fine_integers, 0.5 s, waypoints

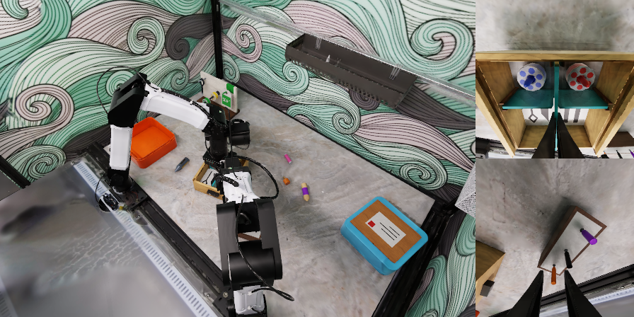R 168 -95 55, 0 2 -100, -59 -81 -2, 32. L 276 82 58, 0 -1 -100, 35 -94 1, 4. Camera -96 -360 821, 46 44 -77, 69 -72 0
16756,-9533,5461,-29703,9638,89,3194,27630,8188,5806,30840,5521,48,373

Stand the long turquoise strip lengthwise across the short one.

16768,-9530,5471,-29697,9639,90,3165,27639,8322,5077,30935,5428,-2,0
